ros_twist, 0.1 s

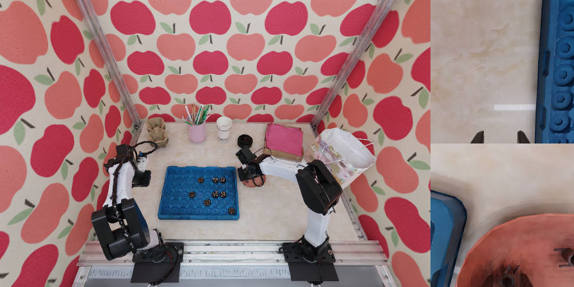R 349 -81 18, 32 7 -95, 26 -97 2, 19. L 258 395 113, 24 0 -97, -2 -100 0, 26. Camera -128 80 875, 63 0 -78, 0 -100 0

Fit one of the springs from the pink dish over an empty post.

right_twist: {linear: {x: 0.000, y: 0.000, z: 0.000}, angular: {x: 0.03, y: -0.04, z: 0.00}}
right_gripper: {position: 0.004}
left_twist: {linear: {x: 0.000, y: 0.000, z: 0.000}, angular: {x: 0.00, y: 0.00, z: 0.00}}
left_gripper: {position: 0.026}
